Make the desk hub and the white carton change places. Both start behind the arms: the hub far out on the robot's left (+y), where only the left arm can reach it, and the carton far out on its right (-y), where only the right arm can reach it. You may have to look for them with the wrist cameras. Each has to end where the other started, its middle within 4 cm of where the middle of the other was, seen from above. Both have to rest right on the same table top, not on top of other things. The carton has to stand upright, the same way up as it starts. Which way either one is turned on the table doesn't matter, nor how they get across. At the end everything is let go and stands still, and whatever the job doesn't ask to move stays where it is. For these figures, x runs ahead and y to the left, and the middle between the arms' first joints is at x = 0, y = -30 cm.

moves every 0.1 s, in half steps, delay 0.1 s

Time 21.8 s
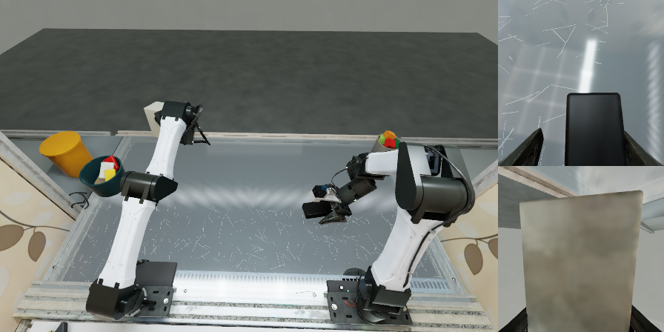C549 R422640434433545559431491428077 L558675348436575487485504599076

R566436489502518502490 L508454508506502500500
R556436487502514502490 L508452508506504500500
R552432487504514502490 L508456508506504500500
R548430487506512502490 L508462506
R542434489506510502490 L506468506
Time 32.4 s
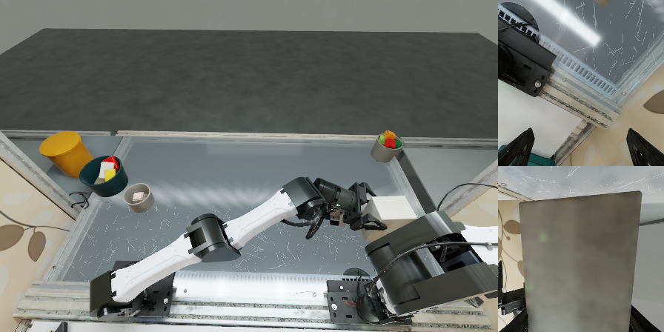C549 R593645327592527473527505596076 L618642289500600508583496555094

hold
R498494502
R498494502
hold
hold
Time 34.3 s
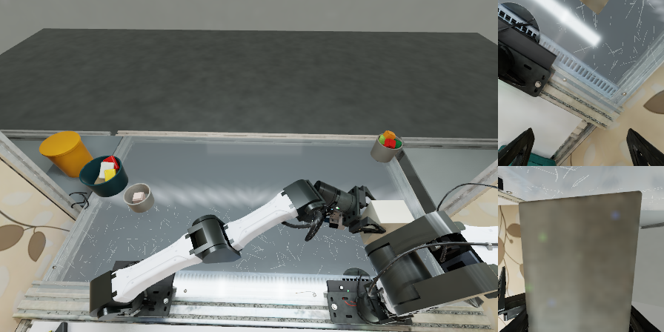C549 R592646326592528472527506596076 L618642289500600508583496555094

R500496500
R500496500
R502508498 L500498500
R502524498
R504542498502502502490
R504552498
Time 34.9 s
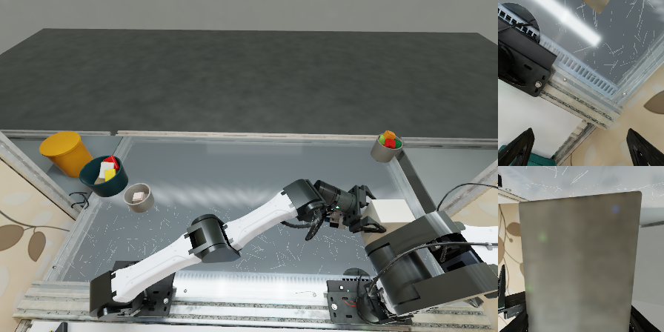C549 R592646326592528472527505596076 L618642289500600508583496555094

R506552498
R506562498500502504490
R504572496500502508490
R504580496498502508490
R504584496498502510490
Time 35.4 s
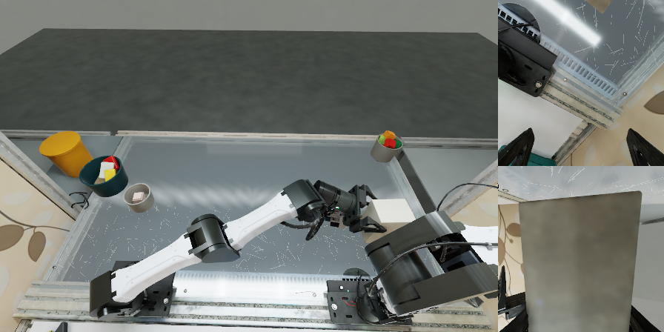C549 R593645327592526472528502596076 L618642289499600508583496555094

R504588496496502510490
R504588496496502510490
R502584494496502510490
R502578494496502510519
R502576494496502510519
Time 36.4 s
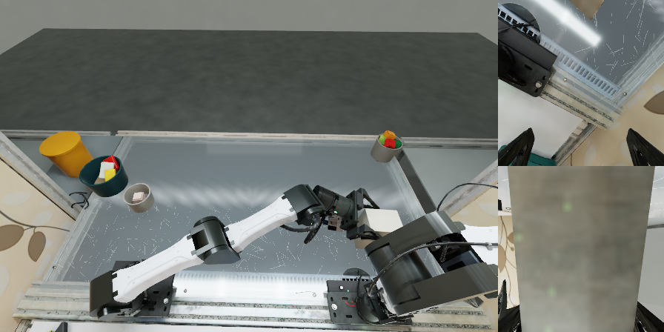C549 R593654326591529472528504596093 L618642289500600508583496555094

R500514498 L481492546500470502500
R494494502500500504500 L469490565502458504500
R488472506 L465490567502456506500
R476444510502500508500 L463492563502460508500
R466416515502500510500 L465494559500462508500
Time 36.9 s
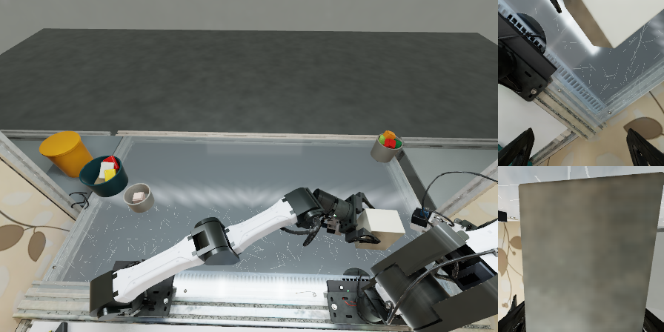C549 R593657326590532471529505596093 L613639301497600509564495577094

R464396513502500508500 L471496544500472508500
R456366517504498508500 L471498544500472506500
R446352523506494510500 L467496549500468506500
R448368525506492508500 L471498542500474504500
R439408537506484520500 L469500545500470504500
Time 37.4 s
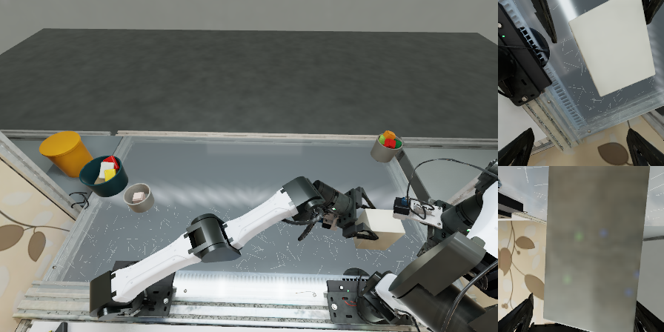C549 R587645326587539472528506596093 L606638312492599508542496591094

R433450547507474532500 L465500549500466504500
R423494559505468542482 L461504555498458502500
R415510569505466546482 L461506557498458502500
R425496557505474534490 L475508538498470500500
R423492557505474532500 L481512534496472498500
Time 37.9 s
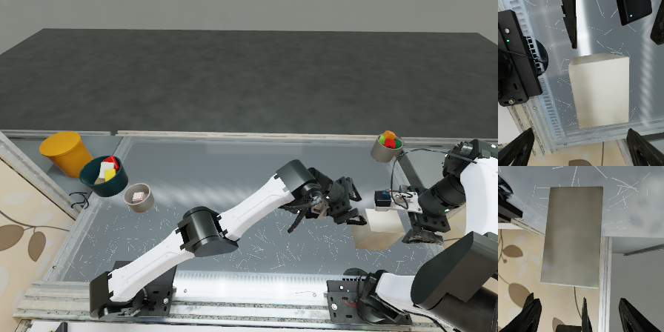C549 R577647334580558485513508599076 L598638321488599504516498599094

R421490557507474532500 L483518532494470496500
R429484549506476530500 L486520530494470496500
R427494547506478530500 L496516520496480494500
R431496543506478528500 L506508510500490494500
R431514539502480530500 L510504506500494494500
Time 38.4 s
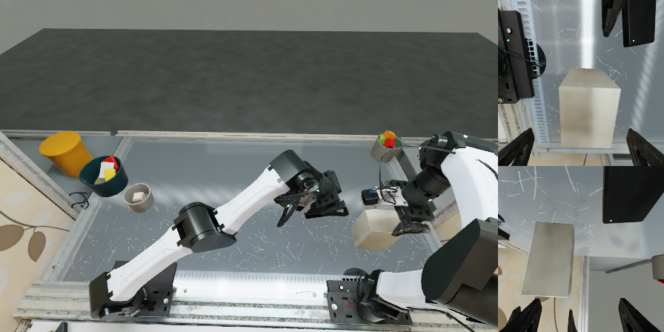C549 R568651342571570497499505600076 L594641325487599499503501600094

R437506535502482526500 L510504504500496494500
R444492531504484522500 L510504504500496494500
R452490525504486518500 L508504504
R458490519504488516500 L506504502
R460500517502490516500 L504504502
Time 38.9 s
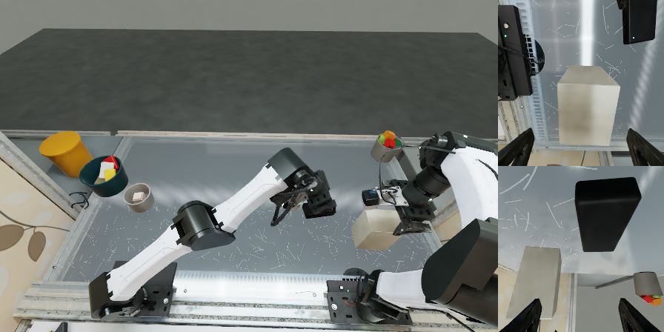C549 R562655346562578504491501600076 L595641326489599500501501600094

R460500515500490516500 L502504500
R462500513500492514500
R462500513500492514500
R466500513500492512500
R468492511498492510500
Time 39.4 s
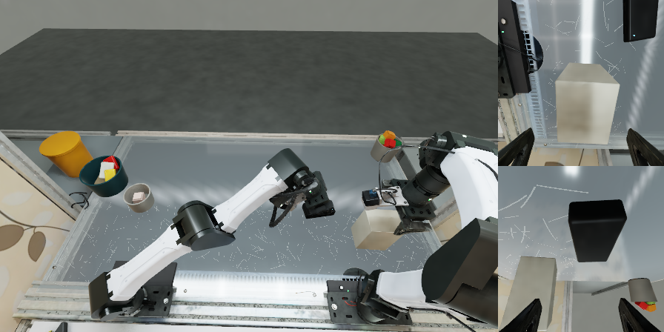C549 R560657347558581507489500599076 L595641326490600500501500600094

R472488508498494508500
R474486508498494508500
R474484508498496506500
R476488508498496506500
R476502504496496508500
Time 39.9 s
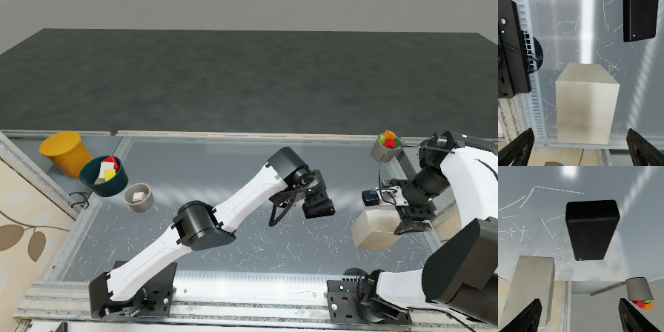C549 R559656348557582508488499599076 L595641326490600500501500600094

R482498502498498506500
R492494498
R498490498
R502488500
R504486500
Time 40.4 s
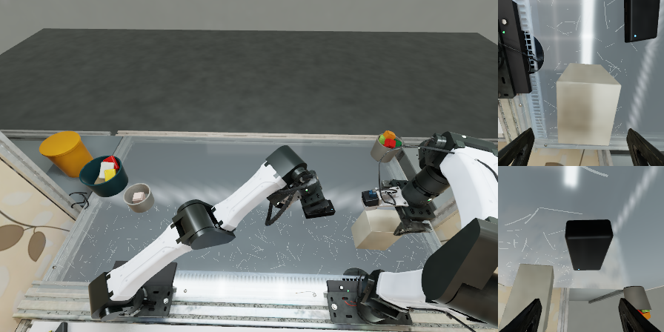C549 R556658348553585507487500599076 L595641326490600499501501600094

R506486502
R506486502
R506486502
R506488502
R502496500
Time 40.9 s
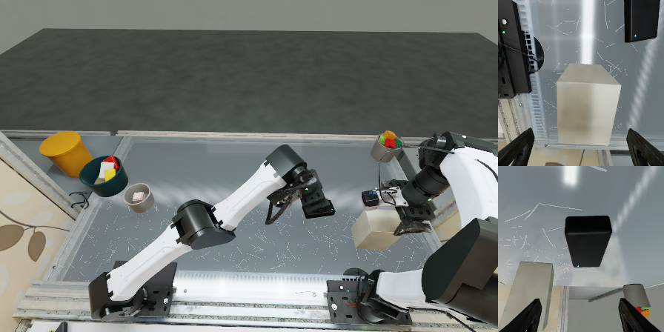C549 R556656349554584508487500599076 L595641326490600499501501600094

hold
hold
hold
hold
hold
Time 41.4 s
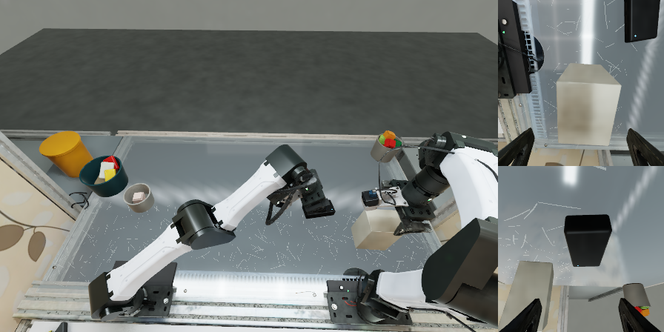C549 R556657349554584507487500599076 L595641326490600499501501600094

R502496500
R502494500
R502494500
R502494500
R500508504500498500500 L500522506500504504500
R496528508500496504500 L500546514502510506500
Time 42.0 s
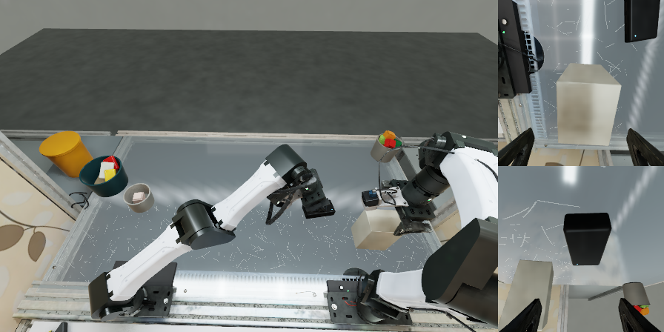C549 R557656349555583508487499599076 L595642325490599499501501600094

R494554512498494508500 L502568516502510506500
R496570516498494510500 L506574522506508502500
R498578516498494510500 L508564524510506500500
R496598514496494512500 L508552524512506498500
R494608512494494514500 L508534522512506496500
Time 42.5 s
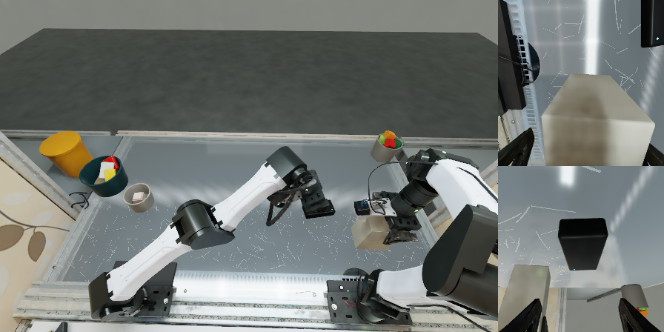C549 R557660350553584510485498599076 L594656325486599496502504600094

R494610508494496514500 L508524520510504496500
R494602506494496514500 L508514518508504498500
R492594504494496514500 L506510514506504498500
R492584502494496512500 L504506510504504498500
R494572500494498510500 L502504508
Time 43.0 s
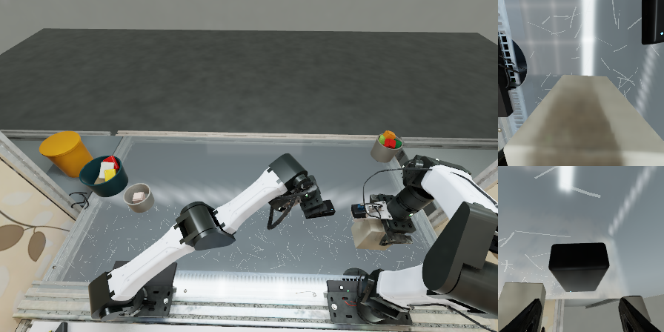C549 R557668351550586510484497599076 L594660326487599499503502600094

R494562500494498508500 L504500508504504500460
R494562498494498508500 L504500506504504500460
R494562498494498508500 L504500506502504500476
R492562498494498510500 L502500504502502500485
R490562498494498510500 L502500504502502500486
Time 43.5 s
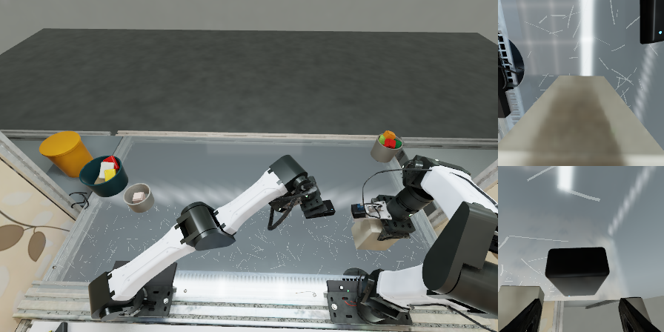C549 R557668351551586511484497599076 L594660327487599499503501600067

R490560498494498510500 L502500504502502500486
R490554498494498510500 L502486504
R492542498494498508500 L502472504
R494520498496498504460 L504448506502506500490
R496496500498498500460 L506426508500510500490
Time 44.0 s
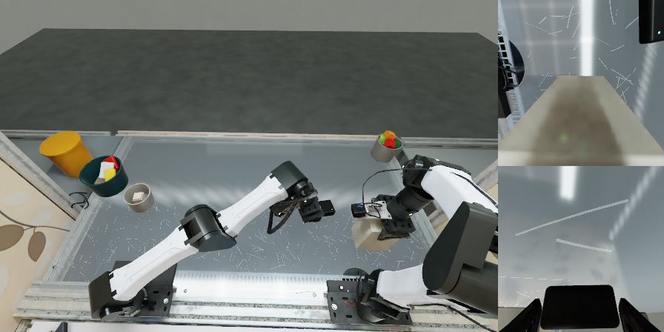C549 R556678351546588508484500599058 L595658327487599500504501600067

R498484502500500498476 L512432518498524500490
R498484500500500498485 L518448522494538502490
R498484500500500500485 L525468532490548504490
R498486500500500500485 L533476541492554502490
R498472500502500498490 L539476553496556500490
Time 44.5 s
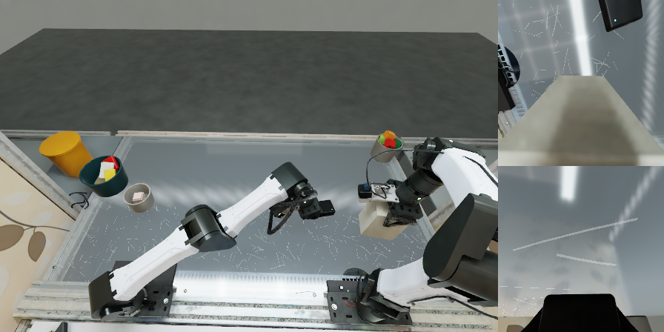C549 R555677351546589508484500599050 L599649335487599501524502597067

R502462502502500494490 L543476559500556498490
R502434504504498490490 L549478565500556498490
R504402506504496486490 L553482569500558498490
R506406508506498486490 L539484549502542498490
R495416532504486488490 L535486543502538498490
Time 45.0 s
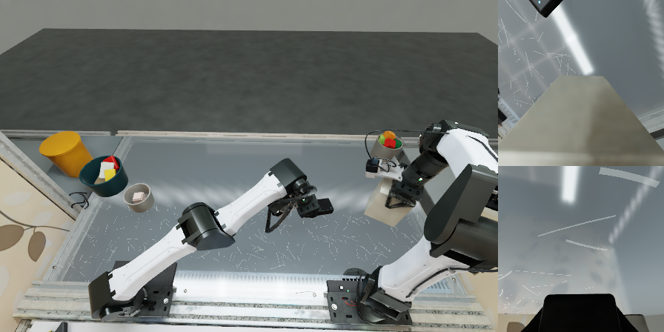C549 R554672351546589508482500598050 L608648348488599504555503584067

R479430552504474490490 L537486545502538498490
R473442560502470492490 L539486549504536496490
R461456569502468494490 L541490549504536496490
R463458573504470494490 L539490545504536496490
R459456575504470494490 L543488551504536496490
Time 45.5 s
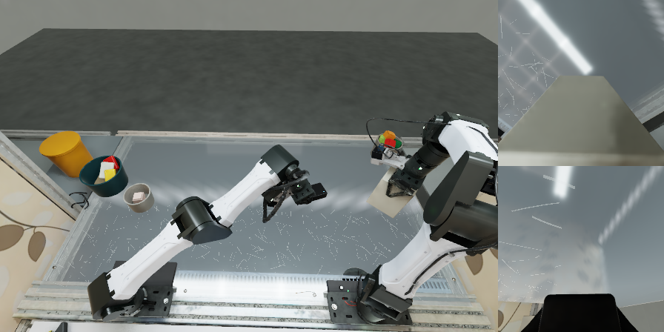C549 R547667362544588515465502594050 L613648356490599507571503571067

R473454556506478492490 L537490539504528496490
R471458556506478492490 L537492537504528496490
R467464559506478494490 L537492537504530496490
R463462569506476492490 L543490547506534494490
R473460560508480492490 L537492537504528494490
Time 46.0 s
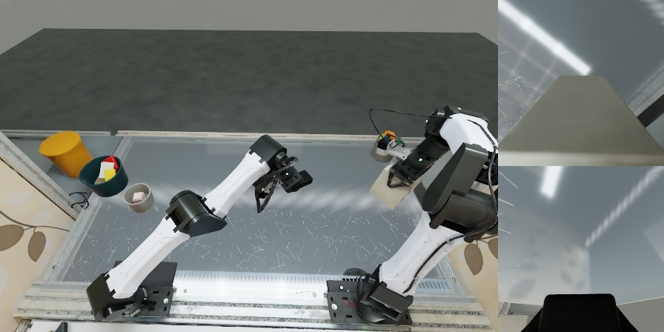C549 R537665373541589521451502587050 L618648363491599510583502556067

R467462561508480492490 L535492535504528494490
R465472559506480494490 L539494535504530494490
R459480559506478496490 L543494539504534494490
R467474553506482494490 L539494533504528494490
R469476549506484494490 L532494527504526494490
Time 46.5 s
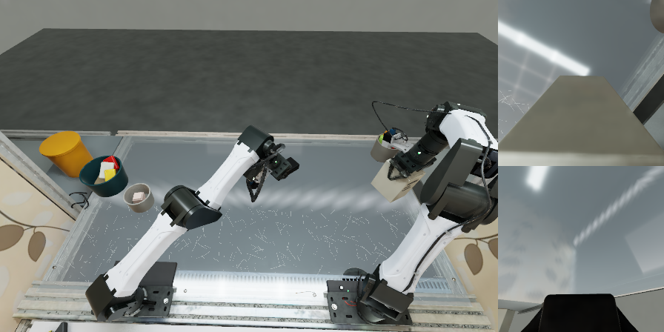C549 R527664385537588528438501579050 L623649370493599512591502541067

R477476538506486494490 L528494522502522494490
R481476534508488494490 L528492522502520494490
R484476530508490496490 L526494522502518494490
R488470528508492494490 L524494516502516494490
R496462528510494492490 L520492512502512494490
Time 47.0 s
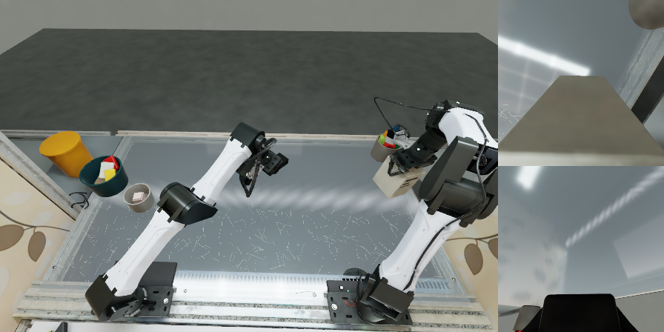C549 R521665390534589530432501574050 L625650373494599512595502531067

R498462526510494492490 L520492512502510494490
R498462524510494492490 L522490512502510494490
R498464524510494494490 L520492512502508494490
R498466524510496494490 L520492510502508494490
R500466520510496494490 L520492508502506494490
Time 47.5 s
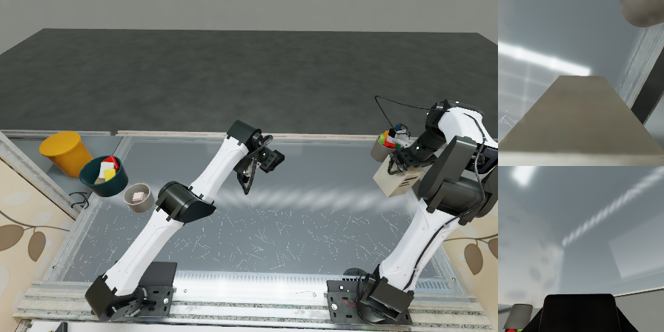C549 R518664393533589532430501571050 L626651374494599512597502526067

R504474514508498494490 L518490508502506494490
R506480510506500496490 L518490508502504494490
R510474510508500494490 L518488506502502494490
R512470512508500494490 L516490506502502494490
R510476510508500494490 L514492504
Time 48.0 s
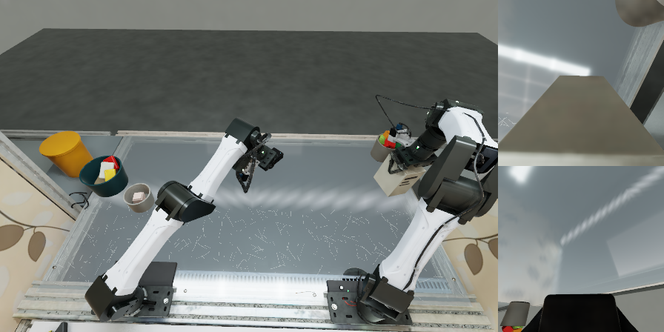C549 R518663394533589532429501570050 L627650375496599513597501524067

R510478510508500494490 L508496502
R506488506 L504498502
R506486504
R504482504
R504484502
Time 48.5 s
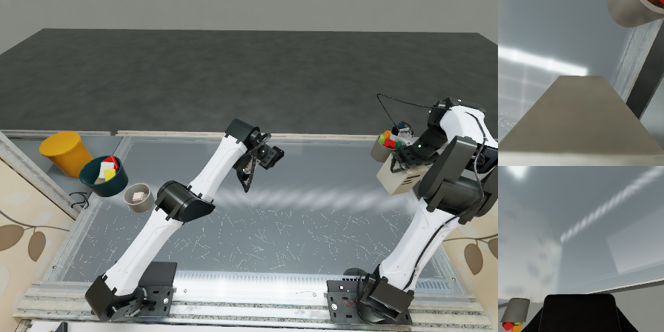C549 R519662395535587535429501570050 L628650375497599513597500523067

R502490500
hold
R500504498
R500506496
R500508498
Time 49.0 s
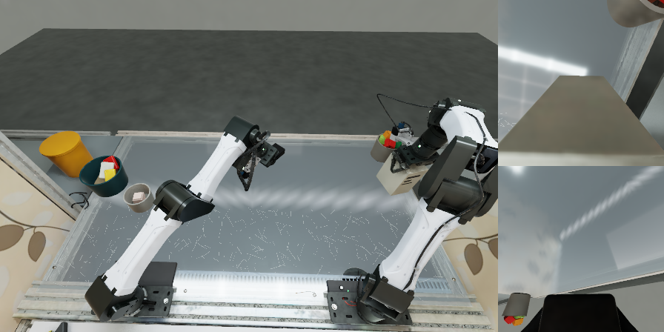C549 R519660395536586536429500570050 L628650375497599513597500523067

R500506498
hold
hold
R478502518500492502490 L502518504500504500490
R453502537500486502490 L504536506500506500490
R431504551498480502490 L502542506500508500490
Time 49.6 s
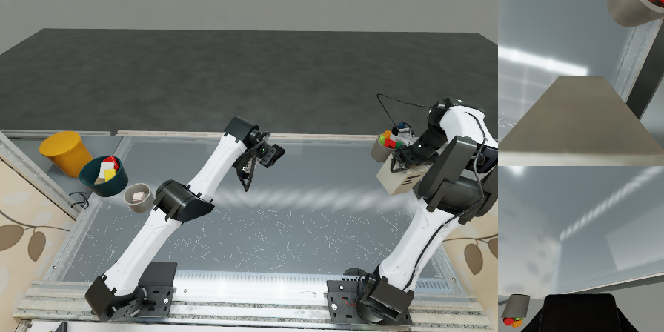C549 R518660396535586537428500569050 L628650375497599513597500522067

R413510559498474502490 L502544504498506502490
R411512559498474504490 L502538506498506500490
R435518539496480504490 L502526506
R441512533496482502490 L500524502
R437518533496482502490 L498522500500504500490
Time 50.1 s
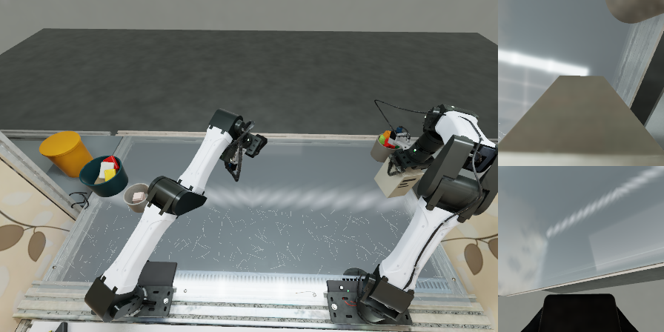C549 R503658407529586543418499557050 L629656376497599513598500519067

R423526537494478504490 L498524498
R429526533494480504490 L498520498
R427522533494480504490 L498518500
R426522529494480502490 L498516500
R420526531494478502490 L496518498
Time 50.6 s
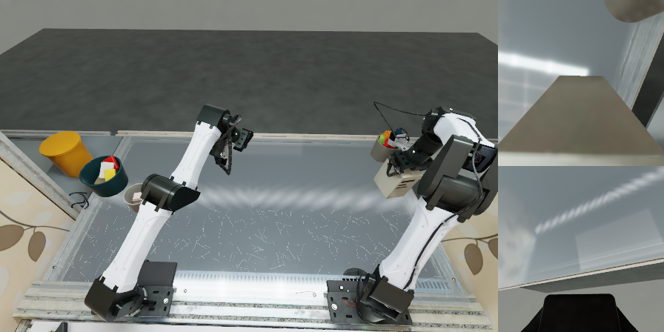C549 R490657415524585547411499546050 L629657377498599514598500517067

R430534525492480504490 L496518496
R426530525494480504490 L496516496
R424528523494480504490 L496516496
R416534525492478504490 L496516496
R426534521492480504490 L496516496
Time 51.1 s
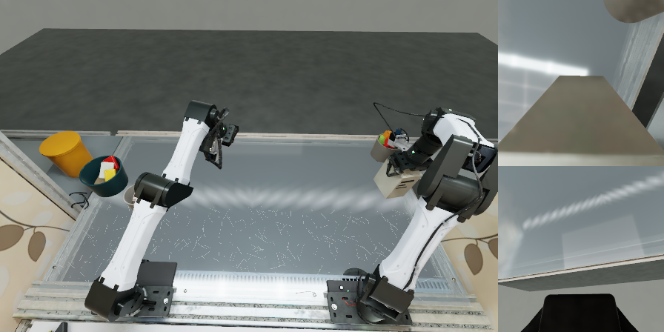C549 R476657421517585549406499534050 L629658377498599513598500517067

R424532519492480502490 L496510498498500502528
R422536517492480502490 L498504500498500500528
R414540515492478502490 L498502502500500500520
R426540513492480504490
R422536511492480504490
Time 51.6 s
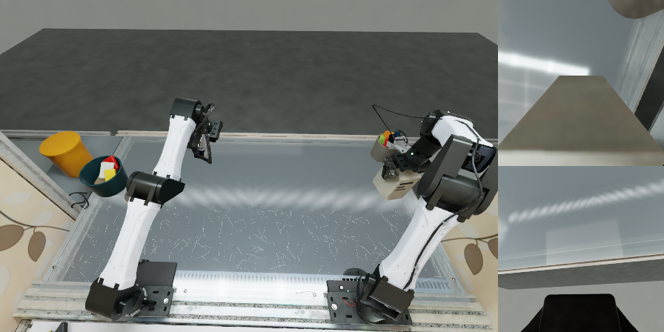C549 R460659425509586550402499520050 L629659376497599513599501517094

R424516515496478502490
R414520513496476500490
R424524509494480502490
R420532505492480502490 L500494498
R420532503492478502490 L500486498
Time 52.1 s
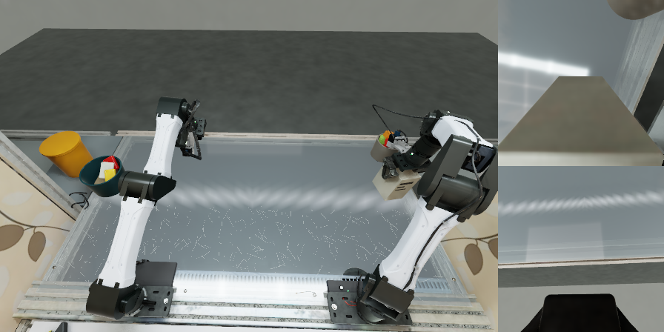C549 R445657428502585552400499507050 L629660376497599513599501517094

R414534503492476502490 L502478500
R424534501492480502490 L502476502
R420534499492480502490 L502464504
R418536497492478502490 L500456500
R412538497492476500490 L502448500
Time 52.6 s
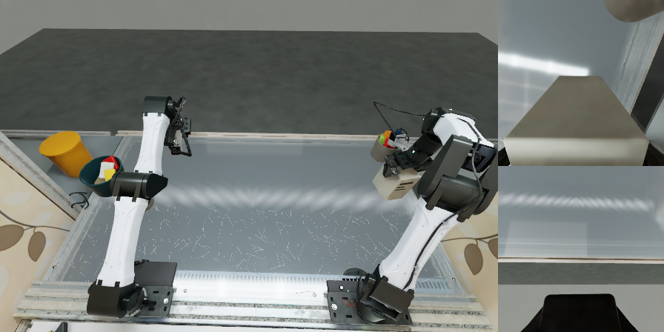C549 R431656429495585552400499493050 L629656377497599513599500517094

R424538495492480500490 L500456498
R422538493492478500490 L498454492
R420538491492478500490 L494450488
R414538489492476500490 L496440488
R426538489492480500490 L496448490
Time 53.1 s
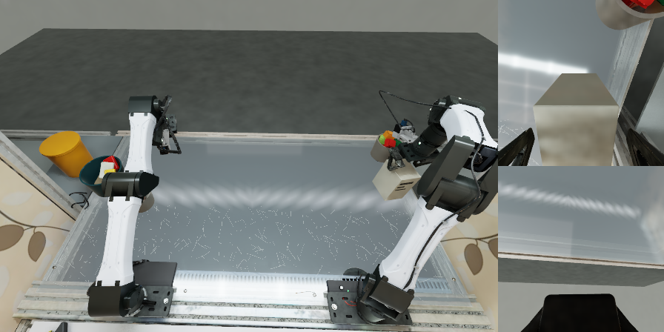C549 R415656429488585552402499479050 L629647377498599514599499517094

R422538485492478500490 L496444488500500502500
R422540483492476500490 L496442486504500504500
R414542481492474500490 L498430488508500504500
R426538485492476500490 L498440490508500504500
R422536483494476500490 L496438488510498504500
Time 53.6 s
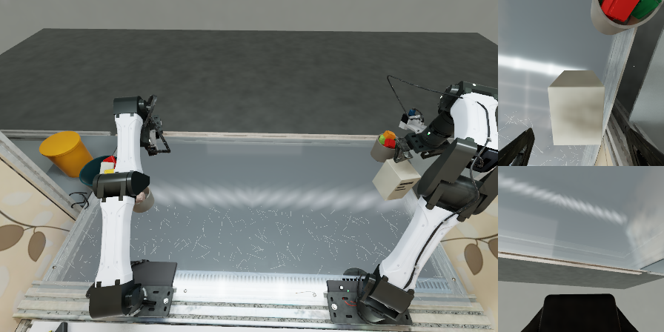C549 R399657427480585549407499464050 L630636377499598518599498516094

R420538481494474500490 L492438486510498504500
R414546477494470498490 L492430486512498504500
R426546479492474500490 L492434488512496502500
R424554477494470498490 L492452490510496502500
R424560477494468498490 L490470490506496504500
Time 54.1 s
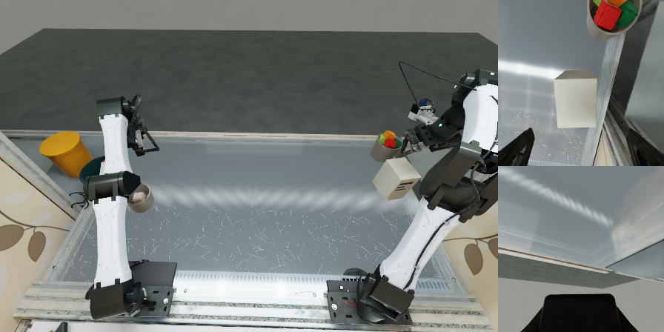C549 R384656424472584546414499449050 L630629376498598521599499515094

R426566475494466496490 L492474492504496502500
R438584481492472496490 L494474494506496500500
R456608487490476494490 L496474498506496500500
R478620492486486492490 L496478498506496500500
R492622494486492492490 L496480498506496500500
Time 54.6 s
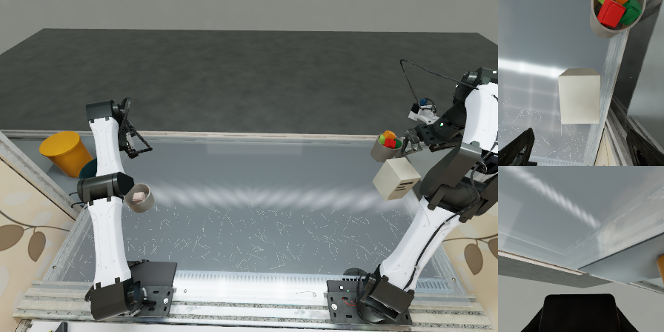C549 R374662421467585542423501436050 L629627375497598521599500515094

R496602494486496492490 L498486498
R494576494490498494490 L498488498
R496562496492498496490 L498488498
R498562490490498494490 L498488498
R498560490490498494490 L500490500
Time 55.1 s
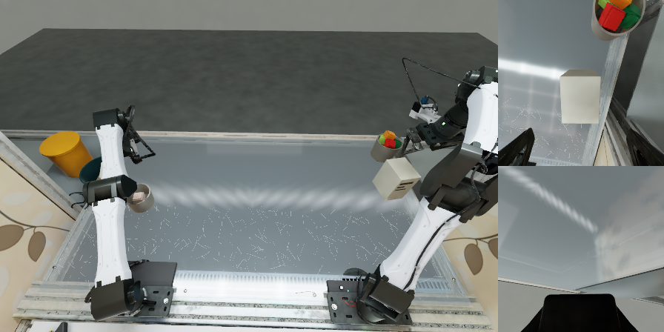C549 R374669422467586540424501435050 L629627375496597522599500517094

R498560490490498494490 L500492500
R498558488490500494490
R498556486490500494490
R498554486490500494517
R498546488490500496517
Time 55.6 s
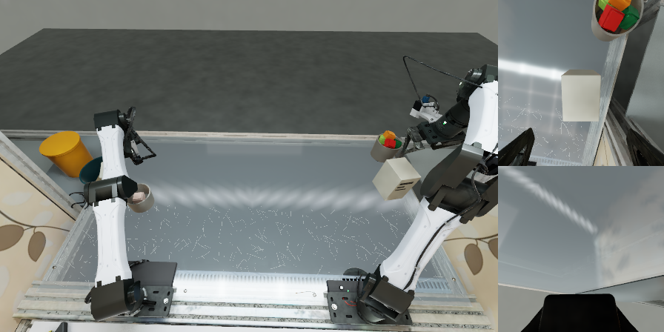C549 R374673421468587537424500435052 L629626375496597523599500517094

R498528496496500498513
R500528496
R504532490492500498500
R502526492494500498500
R502522492
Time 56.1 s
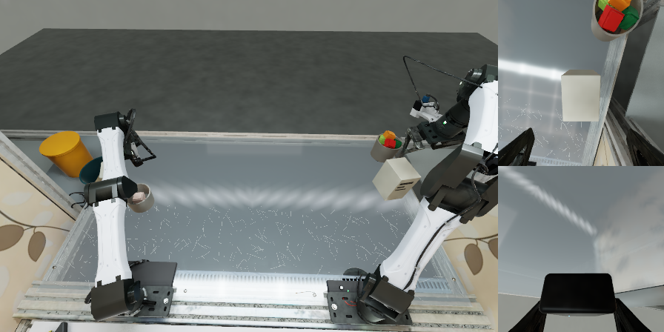C549 R373674421468587537425500434065 L629626375496597523599500517094

R502514494
R500490498
R498466504504500504500
R498438502506500506500
R500422496506500508500
